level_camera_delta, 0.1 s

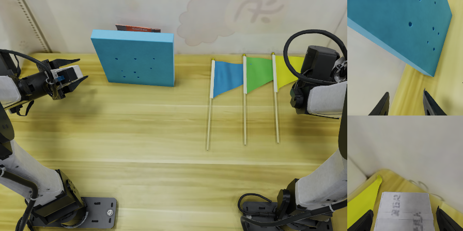R 427 652 423, 74 46 48, 55 -1 -84, 80. L -262 629 446, 69 35 64, 32 65 -69, 42. Camera 720, -1 90 44, 100 2 0

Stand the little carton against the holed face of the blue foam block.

R500500500500500500460 L500500500500500500501
